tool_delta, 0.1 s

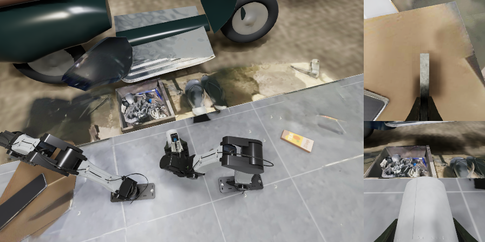R -49 900 372, -24 40 89, 96 0 27, 60. L -688 915 306, -31 94 11, 33 0 94, 10. Camera 973, -1 88 48, 100 1 0

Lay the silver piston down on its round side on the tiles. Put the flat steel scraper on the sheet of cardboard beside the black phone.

R500500500500500500459 L498499503500499500490
